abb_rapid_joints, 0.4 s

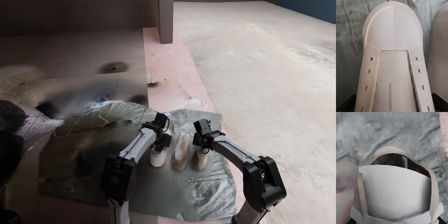R joints 18 101 72 -34 19 32, 417 -170 113, 51 -16 -84, -31 -95 0, 70. L joints -22 112 93 -49 -2 -4, 429 79 110, 36 -11 -93, -31 -95 -1, 85. Camera -48 53 856, 69 -3 -72, -4 -100 0
T_ROB_R: MoveAbsJ [18.4,100.7,72.0,-34.0,18.6,31.7], vmax, fine, tool0;
T_ROB_R: g_MoveTo 70.1;
T_ROB_L: MoveAbsJ [-22.3,112.5,92.6,-48.5,-1.9,-4.5], vmax, fine, tool0;
T_ROB_L: g_MoveTo 84.6;

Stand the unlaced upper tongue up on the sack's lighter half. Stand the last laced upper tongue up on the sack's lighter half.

T_ROB_R: MoveAbsJ [18.3,100.7,70.6,-34.1,18.2,31.8], vmax, fine, tool0;
T_ROB_R: g_MoveTo 65.8;
T_ROB_L: MoveAbsJ [-22.1,112.4,91.0,-47.4,-1.5,-4.1], vmax, fine, tool0;
T_ROB_L: g_MoveTo 80.1;
